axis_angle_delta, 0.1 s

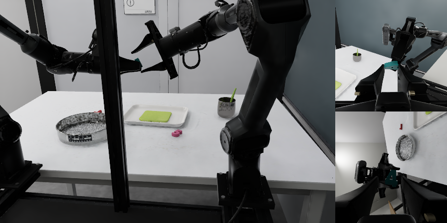R 182 -28 294, 14 88 -45, -13 -43 -89, 52. L 183 -12 278, 13 -99 -7, -94 -14 30, 36. Camera -580 -208 442, 92 13 -36, 13 -99 -1

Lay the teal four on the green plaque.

right position: 0.0 0.0 -0.4; rotation: -0.13 0.98 -0.12 0.6; gripper: 1.2
left rotation: -0.90 -0.32 0.30 0.1; gripper: 0.0
